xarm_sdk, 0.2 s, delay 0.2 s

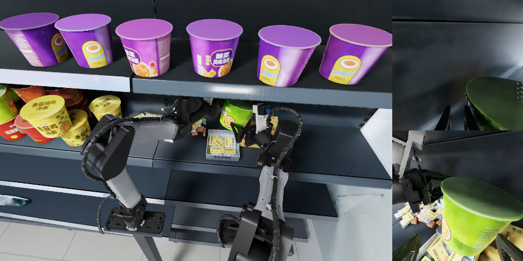R 289 -160 157, 83 56 -7, 55 -83 -6, 92. L 396 -73 181, 80 -60 -4, -61 -80 -1, 18. Camera -277 -49 657, 71 8 -70, 11 -99 0
right.set_servo_cartesian([289.2, -159.9, 157.1, -138.8, -84.5, -7.4])
right.set_gripper_position(843)
left.set_servo_cartesian([395.5, -73.3, 181.2, -171.5, -87.7, -45.8])
left.set_gripper_position(163)

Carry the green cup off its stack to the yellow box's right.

right.set_servo_cartesian([259.4, -270.7, 182.1, -206.1, -87.3, 52.0])
right.set_gripper_position(848)
left.set_servo_cartesian([373.4, -227.2, 163.3, -173.6, -82.7, -58.1])
left.set_gripper_position(168)
